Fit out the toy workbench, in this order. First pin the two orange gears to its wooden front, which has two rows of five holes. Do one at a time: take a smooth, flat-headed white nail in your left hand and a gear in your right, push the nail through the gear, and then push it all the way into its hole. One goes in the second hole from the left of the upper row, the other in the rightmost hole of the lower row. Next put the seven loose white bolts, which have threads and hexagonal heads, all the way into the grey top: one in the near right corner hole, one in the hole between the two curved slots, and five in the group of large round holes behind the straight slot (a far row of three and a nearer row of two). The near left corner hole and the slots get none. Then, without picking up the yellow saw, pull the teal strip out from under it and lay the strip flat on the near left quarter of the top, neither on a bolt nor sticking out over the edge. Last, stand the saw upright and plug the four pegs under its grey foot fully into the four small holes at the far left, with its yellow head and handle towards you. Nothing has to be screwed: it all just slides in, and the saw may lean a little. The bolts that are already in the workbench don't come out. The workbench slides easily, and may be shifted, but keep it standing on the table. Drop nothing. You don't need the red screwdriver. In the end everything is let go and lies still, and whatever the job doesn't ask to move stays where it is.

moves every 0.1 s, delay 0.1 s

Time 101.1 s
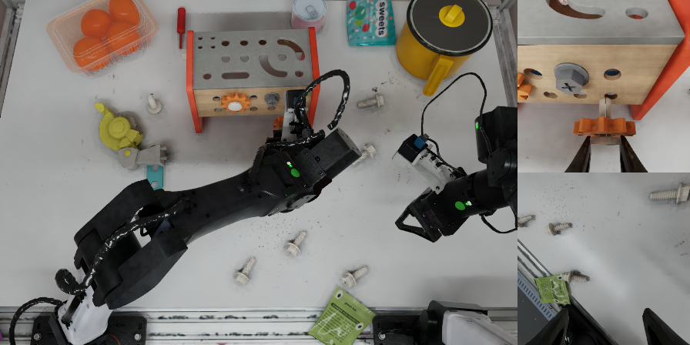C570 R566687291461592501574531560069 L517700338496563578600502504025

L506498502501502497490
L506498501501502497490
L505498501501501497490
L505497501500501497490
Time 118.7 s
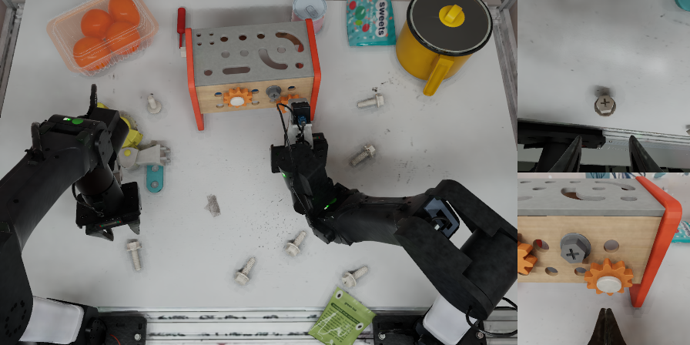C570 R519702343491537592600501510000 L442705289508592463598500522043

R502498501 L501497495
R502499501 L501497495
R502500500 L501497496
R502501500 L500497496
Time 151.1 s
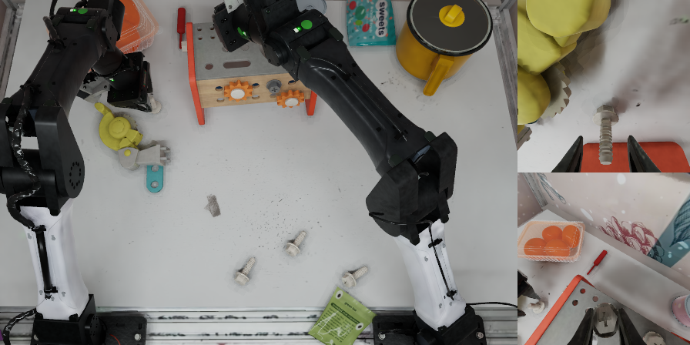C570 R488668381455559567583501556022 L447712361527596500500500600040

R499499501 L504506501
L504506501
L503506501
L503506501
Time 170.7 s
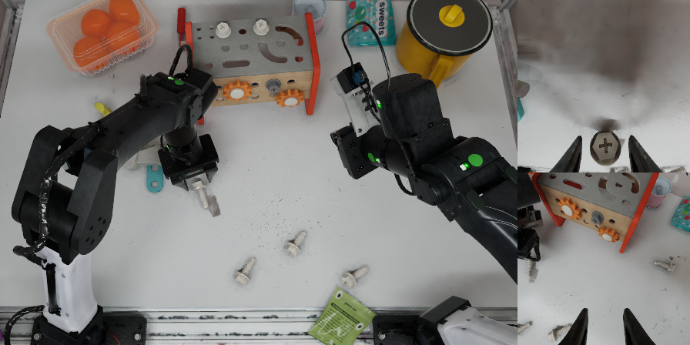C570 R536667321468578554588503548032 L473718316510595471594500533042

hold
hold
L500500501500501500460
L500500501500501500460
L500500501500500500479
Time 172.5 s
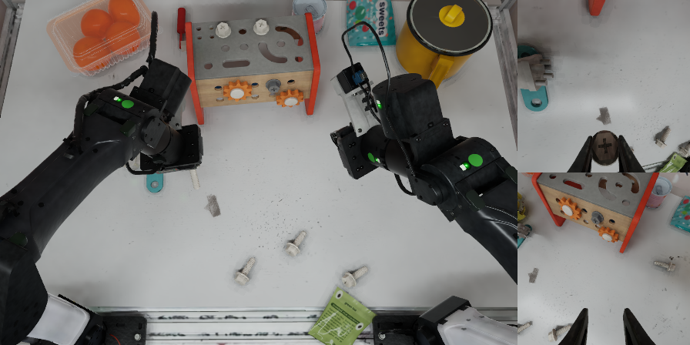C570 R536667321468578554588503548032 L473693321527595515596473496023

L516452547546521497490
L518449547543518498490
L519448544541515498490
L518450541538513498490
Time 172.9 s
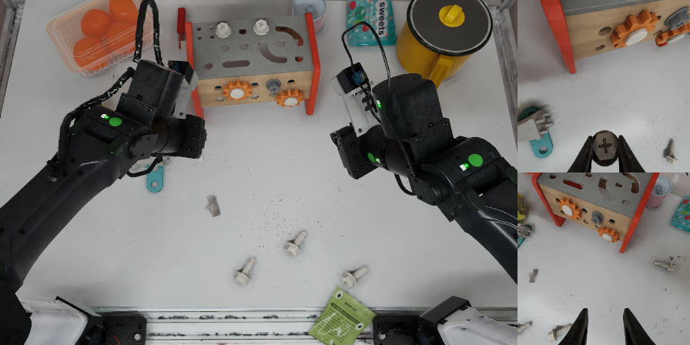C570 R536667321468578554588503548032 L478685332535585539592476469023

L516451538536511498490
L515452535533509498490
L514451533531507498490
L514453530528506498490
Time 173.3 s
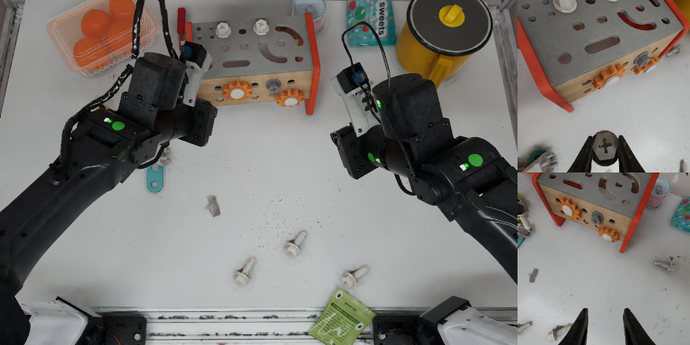C570 R536667321468578554588503548032 L483678340541574554588483455023

L513456529526505498490
L513458529525504498490
L513459529523504498490
L514460529522503498490
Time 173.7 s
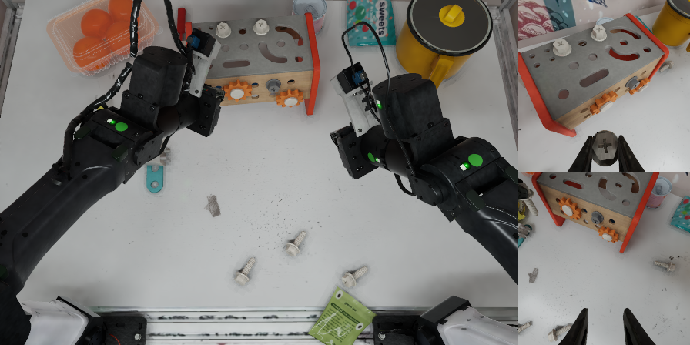C570 R536667321468578554588503548032 L486674345544565561585490449023

L514458528521503498490
L514457528519502498490
L514457527517501497490
L513458526514501497490
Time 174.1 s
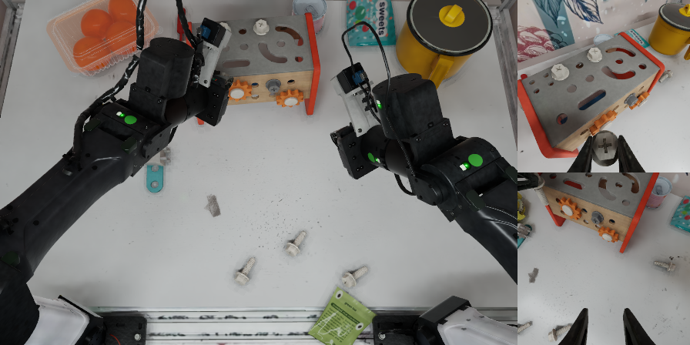C570 R536667321468578554588503548032 L490670351546560565584495445023

L512461524512500497490
L512464523511500498490
L511468520509500498490
L511473518508500499490
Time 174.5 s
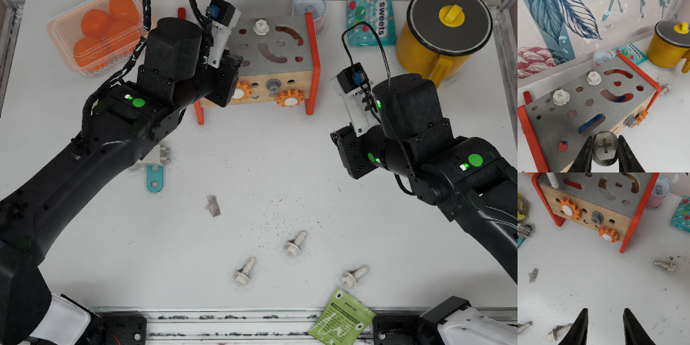C570 R536667321468578554588503548032 L494664356548556568583496445023

L510475518507500499490
L510477517507500499490
L510477517507500499490
L510480515507500499490
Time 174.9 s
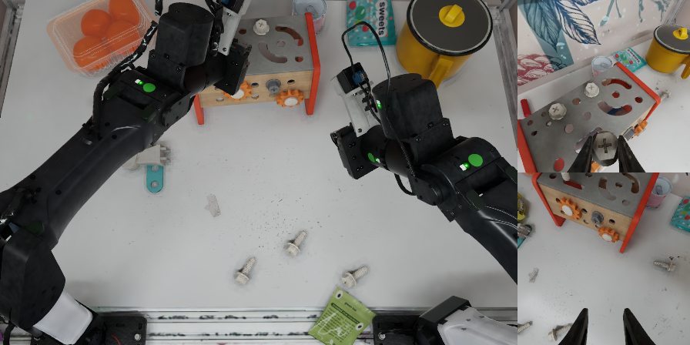C570 R536667321468578554588503548032 L498663360548556567583496444023

L510482514508501499490
L509484513508500498490
L509484514508500498490
L510482515508500498490
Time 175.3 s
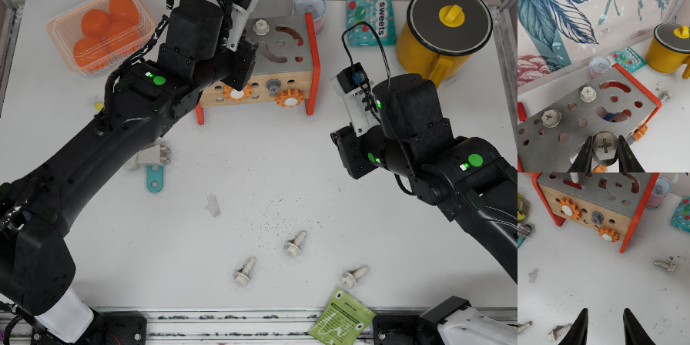C570 R536667321468578554588503548032 L500666362548558566582496443023

L510479515509499497490
L509479514509499497490
L509479514509499497490
L507477514510499497490
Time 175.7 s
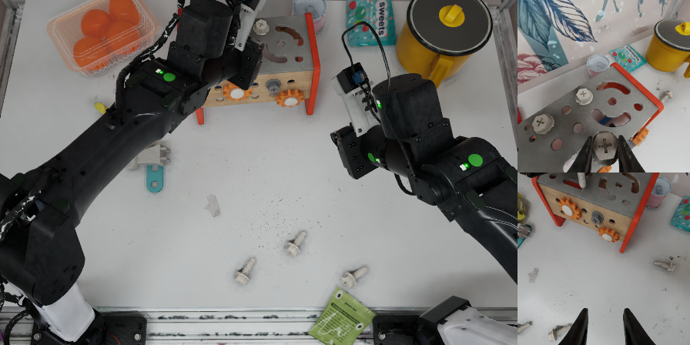C570 R536667321468578554588503548032 L503668363548559565582497443023

L505475512510499496490
L503473510510499496490
L502472510510499496490
L502473510510499496490
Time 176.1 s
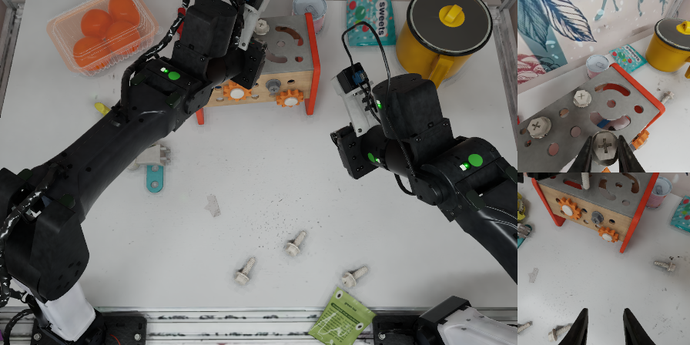C570 R536667321468578554588503548032 L503669364548559565582497443023

L502473510510499496490
L502473510510499496490
L502473509509499496490
L502474509509499496490
L502475508509499497490
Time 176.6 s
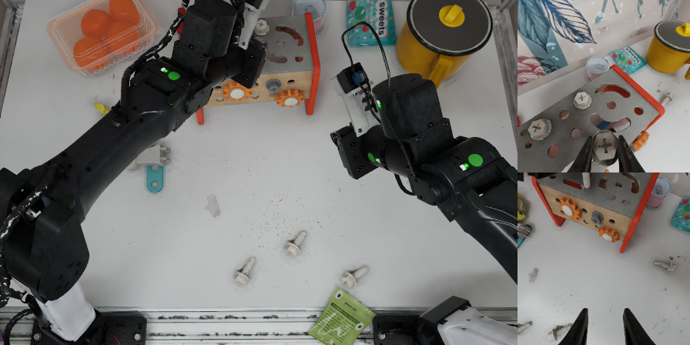C570 R536667321468578554588503548032 L504668365548558566582497443023

L501476508508499497490
L501477508508499497490
L501477507508499497490
L501478507508499497490
L501478507507499497490
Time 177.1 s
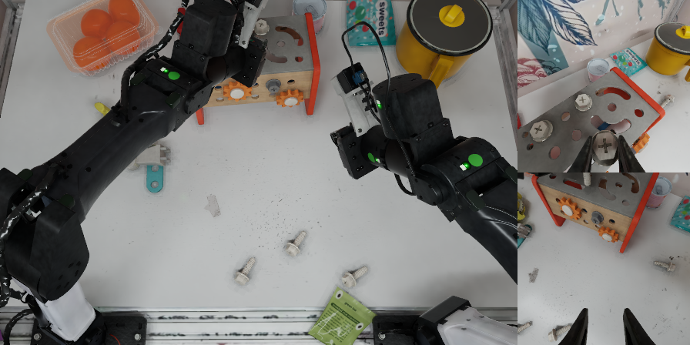C570 R536667321468578554588503548032 L504667365548557567582497443023

L501478506507499497490
L501479506507499497490
L501479506507499497490
L501479506507499497490
L501479506507499497490
L501479506507499497490
L501480505506500498490
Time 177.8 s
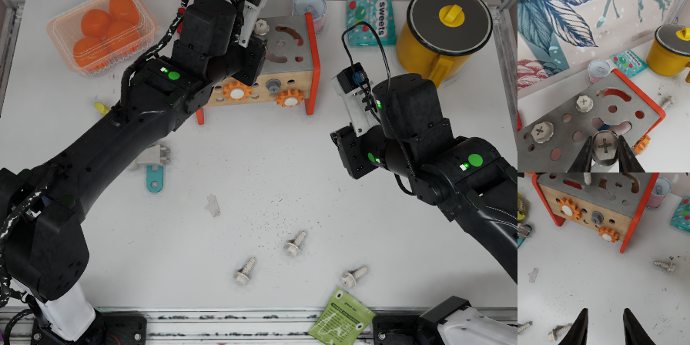C570 R536667321468578554588503548032 L504666366548555568582498444023

L501483504505500498490
L501487502504500499490
L500491501
L500493500
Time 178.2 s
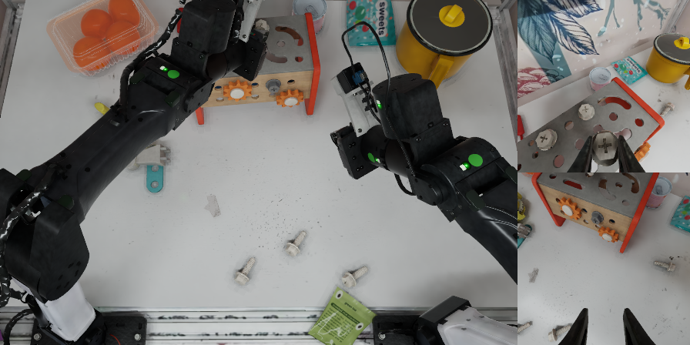C570 R536667321468578554588503548032 L504664367548553570583498444023

L500494499
L500494499
L500493499
L500494499
L500494499
L500494499
L500494499
L500494499
L500494499
L508495506
L517496513
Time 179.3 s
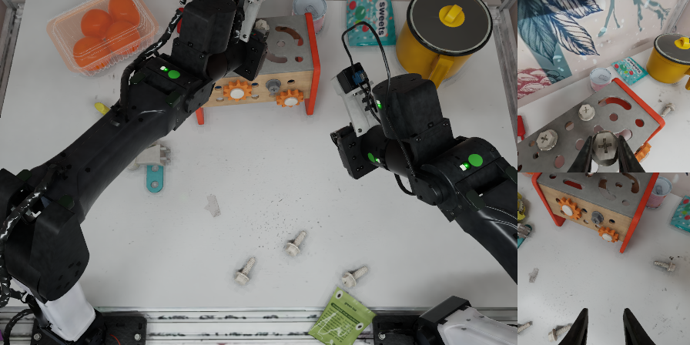C570 R536667321468578554588503548032 L505663367549552570583499444023

L524500519501501499490
L527517521
L518535516494501503490
L511540511494500503490
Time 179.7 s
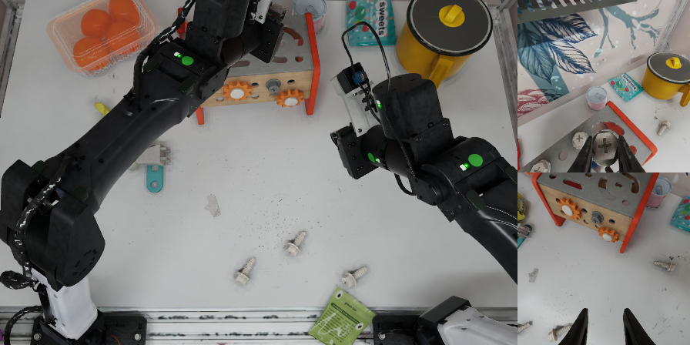C570 R536667321468578554588503548032 L513658373552546572582500442023

L505536505494499503490
L504529504495499502490
L503524503496499501490
L502522503496499501490
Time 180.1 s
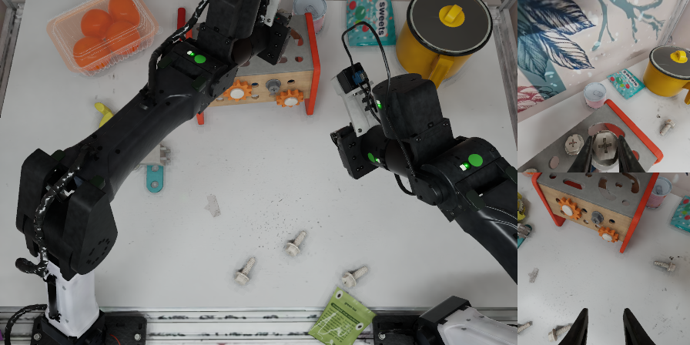C570 R536667321468578554588503548032 L514662374551548571582500442023

L501520503497499501490
L501520503496499501490
L501520502496500501490
L501521502496500501490
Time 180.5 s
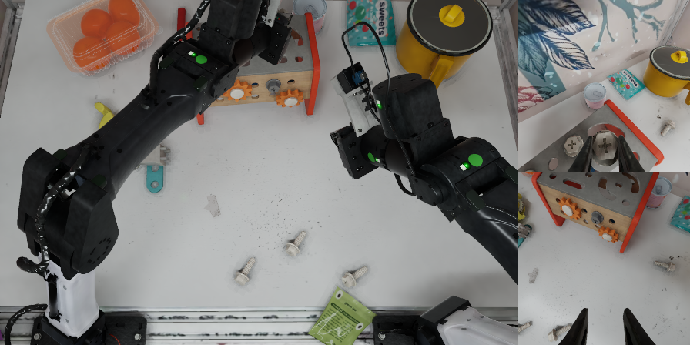C570 R536667321468578554588503548032 L514662374551548572582500442023

L501521502496500501490
L501521502496500501490
L501521502496500501490
L501521502496500501490
L500520501496500501490
L500517501496500501490
L500515500497500501490
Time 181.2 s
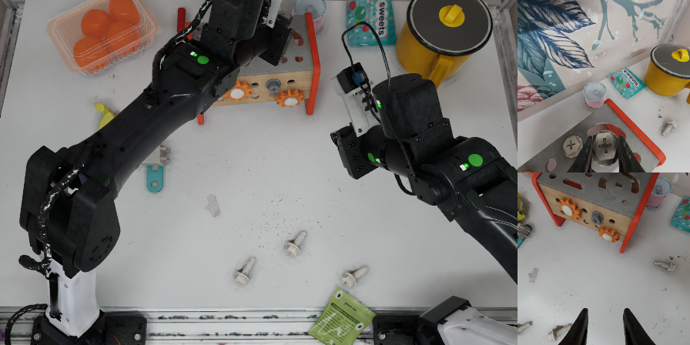C570 R536667321468578554588503548032 L515663374550548572582500442023

L500515500497500501490
L500515500496500501490
L500515500496500501490
L500515500496500501490
L500515500496500501490
L500515500496500501490
L500514500497500501490
L499510500
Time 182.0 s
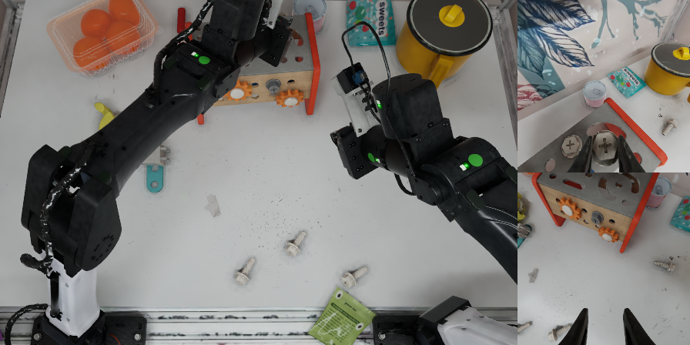C570 R536667321468578554588503548032 L515666375550550571582500442023

L499506499
L499504499
L500504498
L499504498
L499504499
L499504499
L499504498
L499504498
L499504498
L499504499
L499504498
L499506498
L499508499
L499508499
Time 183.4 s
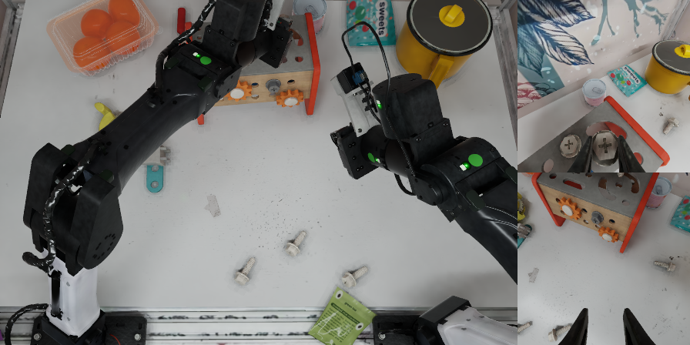C570 R536667321468578554588503548032 L515666375550550571582500442023

L499507499
L500506499
L499505499
L499505499
L499505499
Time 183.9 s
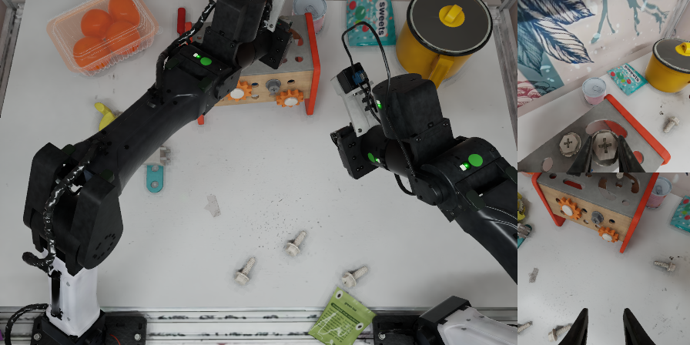C570 R536667321468578554588503548032 L515667375550551570582500442023

L500503500
L500502500
L500502500
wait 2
L500502500
hold
L500502500
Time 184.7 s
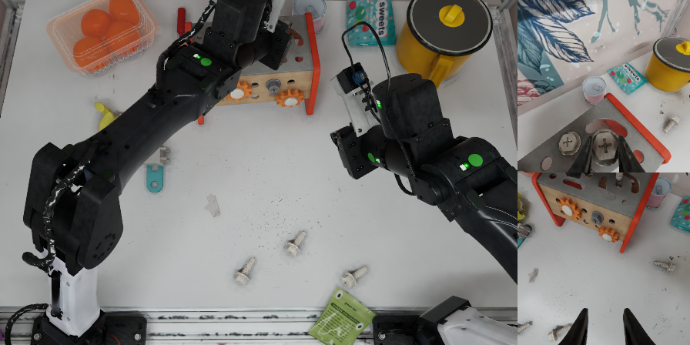C570 R536667321468578554588503548032 L515668374550551570582500442023

hold
hold
hold
L500502500
L500504500
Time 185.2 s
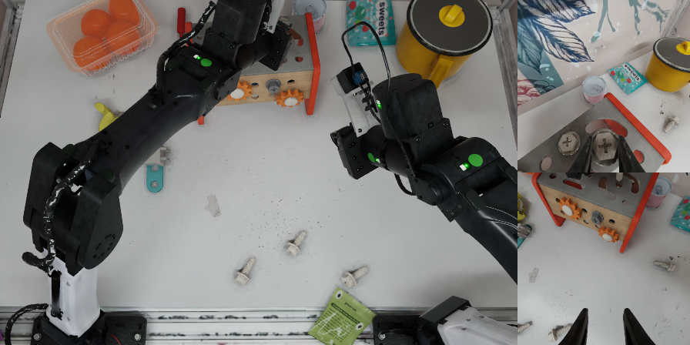C570 R536667321468578554588503548032 L515668374550551570582500443023

L500506500499500500490
L501507501498500501490
L501507501500501503490
L501508501502503506490
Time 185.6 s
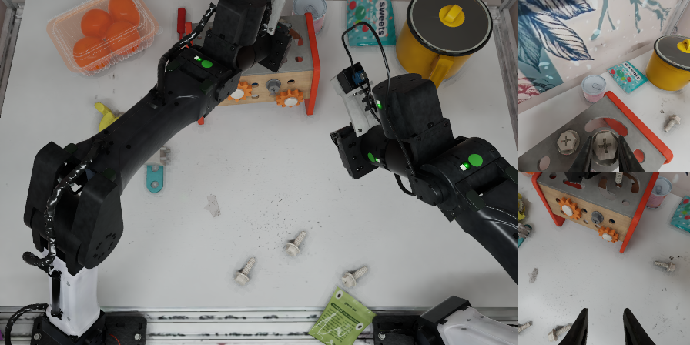C570 R536667321468578554588503548032 L515670374549552570582499443023

L501506501499500501490
L500505501495496495490
L500507501497498498490
L501509501500502504490
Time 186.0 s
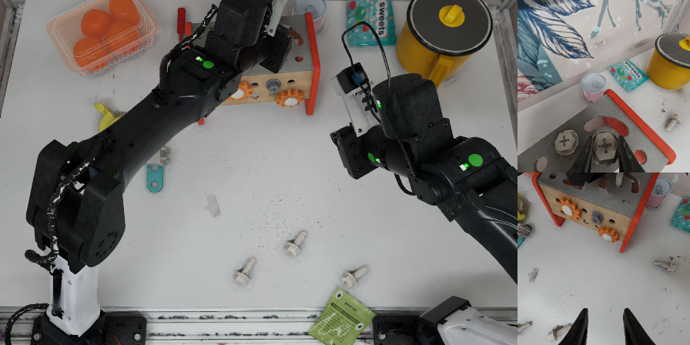C570 R536667321468578554588503548032 L515671375549552570583497444023

L501511501500502505490
L500513500498501503490
L500512500497500502490
L500506499
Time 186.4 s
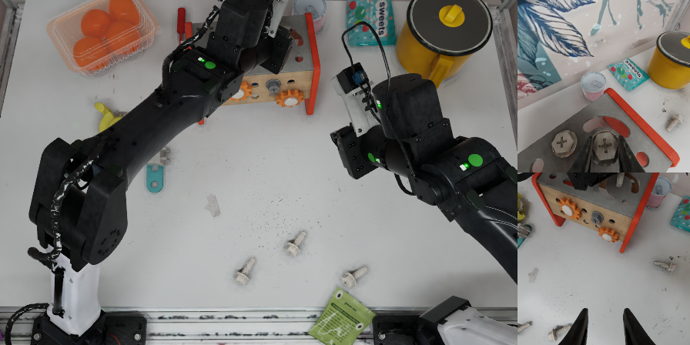C570 R536667321468578554588503548032 L515674375549553569582499443023

L499503499
L499502499
L499502499
L499502499
L499502499
L499502499
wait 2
R498504494498488488500 L500507499501501500490
R496508488497477476500 L500511499503500499490
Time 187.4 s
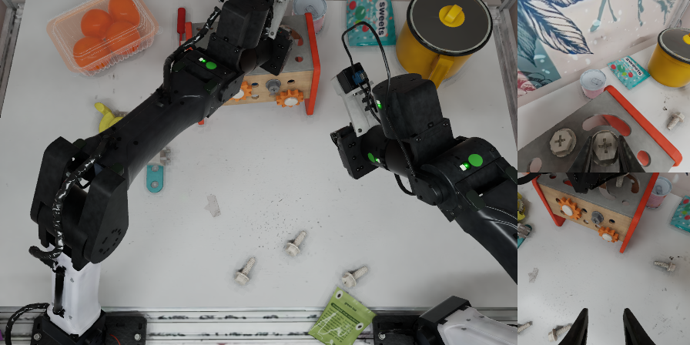C570 R536668321468578553587502549032 L515674375549554569582499443023

R492513480496464466508 L500515499503500499490
R490517472496456460508 L500513500503500499490
R492522466495451458508 L500507501503501499490
R495524464494449457500 L501505502503501499490
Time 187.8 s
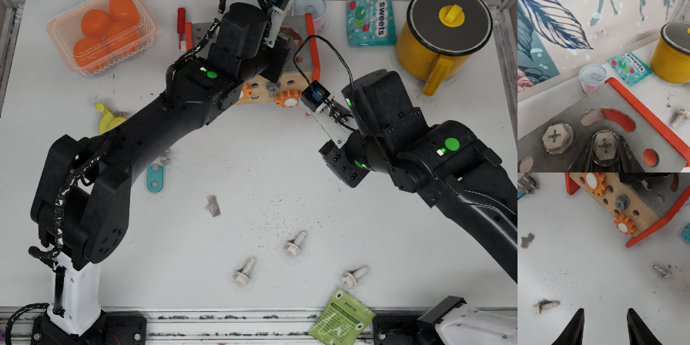C570 R531671315478589540560480578041 L515680374549553569582499443023

R496525464494447459500 L501503501502501499514
R497524464493446460500 L502501501502501499511
R497524464493446463500 L502500501502501499509
R497523465493447465500
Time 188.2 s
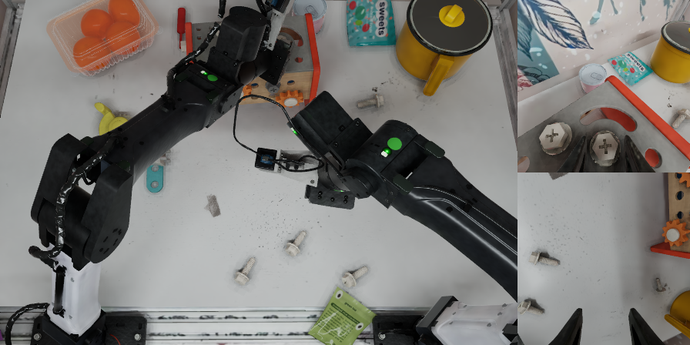C570 R527679305495596527503474596043 L515680375549552570582499443033

R497523465493449467500 L500491498
R497524466493450469500 L498482495
R496525467493452471500 L488470481499500501500
R497527467493455473500 L479456468497500503500
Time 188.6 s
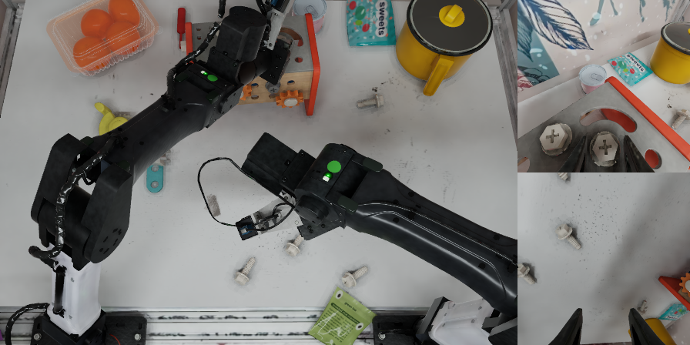C570 R522686295508597523451484586043 L514681374549554569582499443033

R498533466495463478500 L464451450495500504500
R500538465496471483500 L454450439494500504500
R501538474497481489500 L448466431492499505500
R499535483498488493500 L445484430490498507500
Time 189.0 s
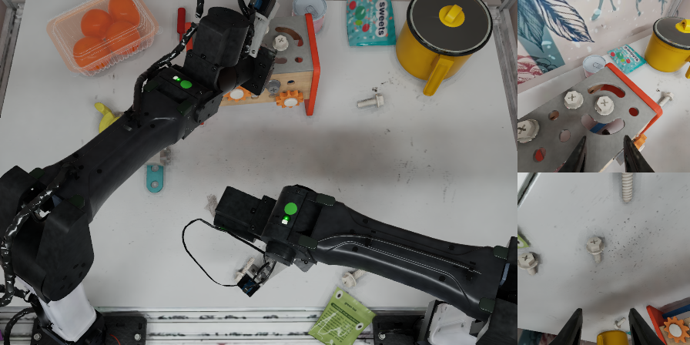C570 R519696284516596524424496565043 L503667358547559566582499443033

R500531492499493495500 L444497430488498508500
R502528495499496496500 L443502430488498508500
R503520497499497496500 L444501432488497508500
R504512497499497496500 L446501433488497507500
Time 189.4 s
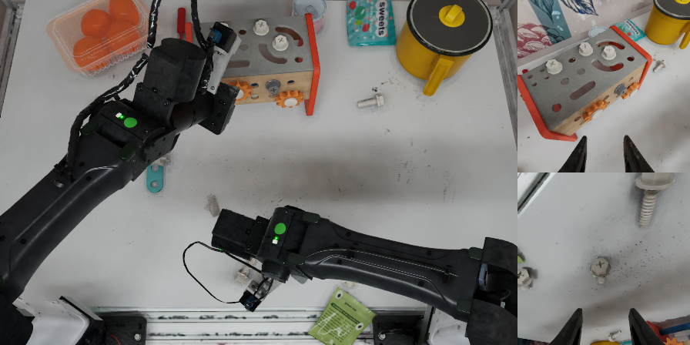C570 R518703283515596524422496563043 L486667337541569560584498445033

R505507497499497495500 L455502444489497507500
R507506496499497494500 L461506453489498507500
R509506495498498494500 L474507469491498505500
R510506495498498493500 L484507481494499504500
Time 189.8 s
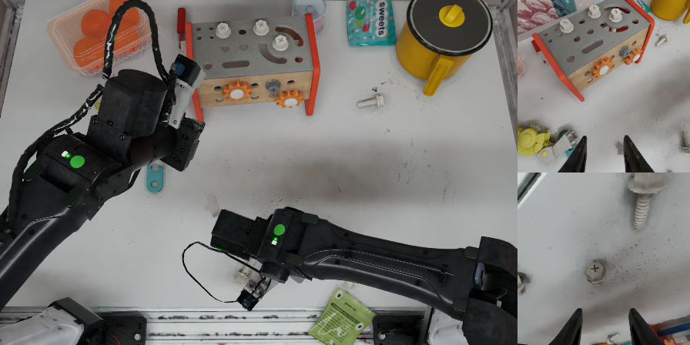C570 R516704284513596525422494562043 L475666324535576555585498447033

R510506495498498493500 L491504488496500502500
R510506495498498493500 L493501492
R510506494498498493500 L494500494
R510506495498498493500 L494499495
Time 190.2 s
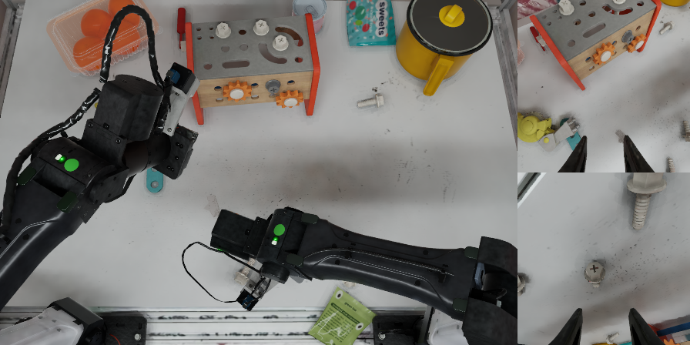C570 R516704284513596525422494562043 L473667322534578552585498447033

R510506495498498493500 L495498495
R510506495498498493500 L495498495
R510506494498498493500 L496498495
R510506494498498493500 L496498495
R510505495498498494500 L496498495
R510504495498498494500 L496498495
R510504495498498494500 L496498495
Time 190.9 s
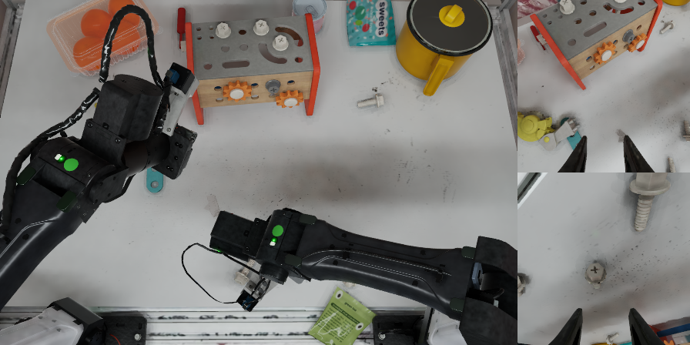C570 R516704284514596525422495562043 L473668322534579552585498448033

R509504496498498494500 L496497495
R509504496498498494500 L497497497
R509503496498498494500 L498498498
R509503496498498494500
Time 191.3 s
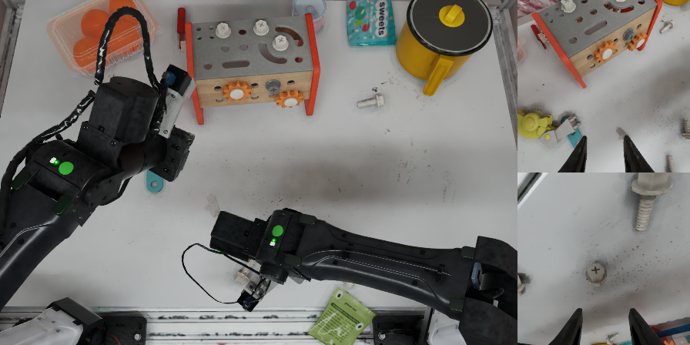C570 R516704284514596525422495562043 L472667321534578552585498448033

R509503496498498495500
R509503496498499495500
R509503496498499495500
R509503496498499495500
R509503496498499495500
R509503496498499495500
R509503496498499495500
R507503496498499496500
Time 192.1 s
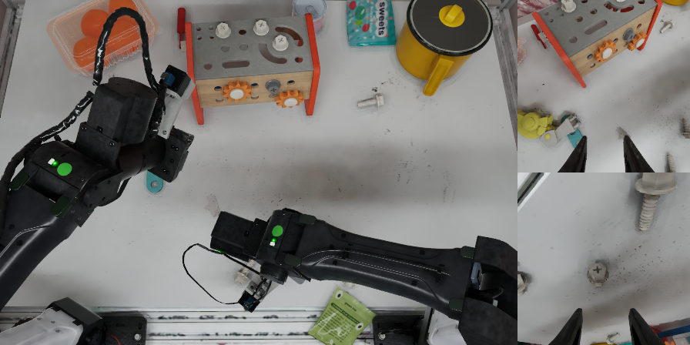C570 R518705283516596525421497561043 L472667321534578552585498448033

R505502497499499497500
R503501498
R502501499
R501501499
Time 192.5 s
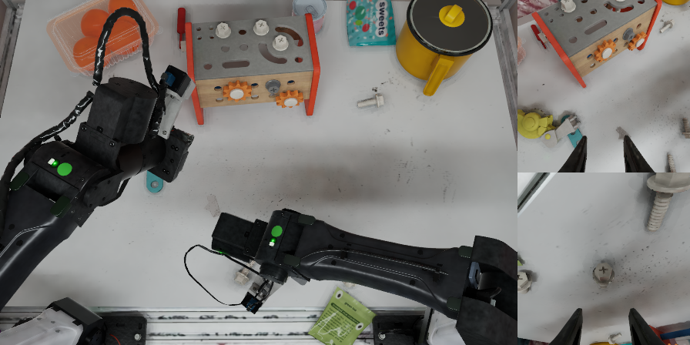C570 R519705283517596524421499561043 L472667321534578552585498448033

R501501499
R501505499
R501508499
R501512499
R499514500
R496514501
R495513502
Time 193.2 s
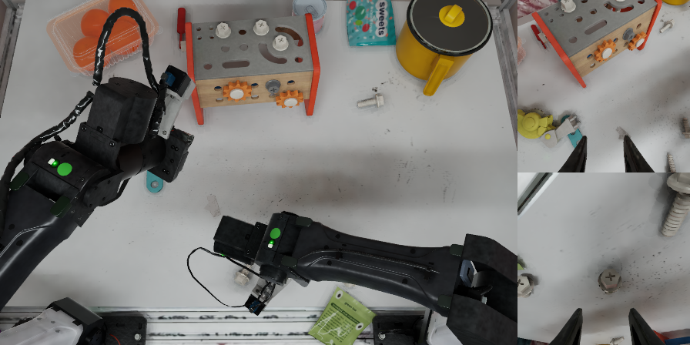C570 R520709282520595523421502561043 L472667321534578552585498448033

R495513502501500502500
R495513502
R495513502
R495513503
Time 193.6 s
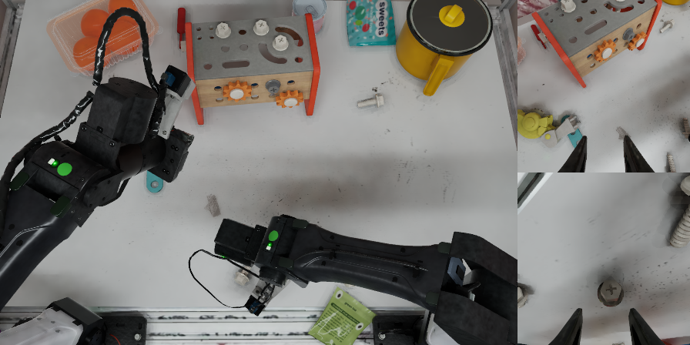C570 R520713282520595523421502561043 L472667321534578552585498448033

R495512503
R496510503
R496509502
R496508503
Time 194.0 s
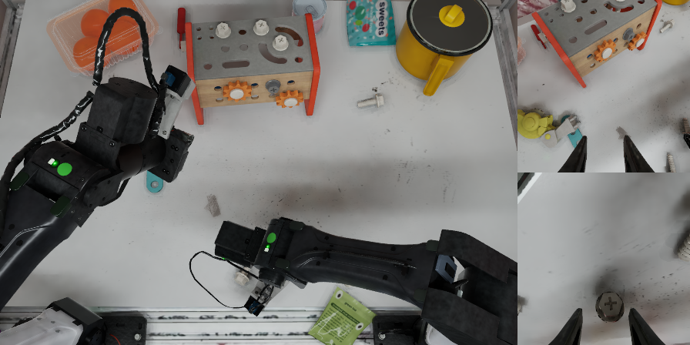C570 R520716282519595523421501561043 L472667321534578552585498448033

R497507502
R497507502
R497506502
R497506502
